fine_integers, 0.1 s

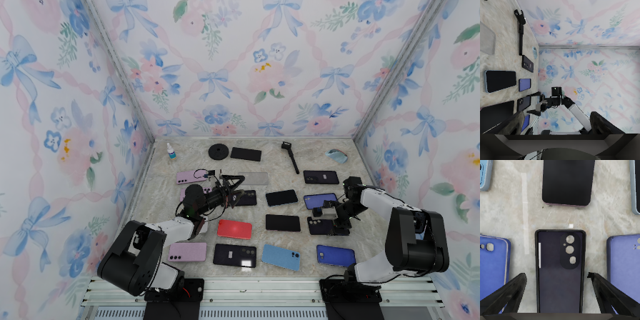R 236 -278 35, 0 33 -94, 100 1 0, 91. L 304 73 211, 50 -87 1, 0 1 100, 91. Camera -117 75 885, 63 0 -78, 0 -100 0
23626,-27831,3530,-20236,-20539,-3480,9096,30446,7260,21117,15250,4088,4050,9149

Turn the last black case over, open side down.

23702,-27612,2162,-20238,-20464,-3634,9178,30448,7258,21123,15248,4091,4058,9220
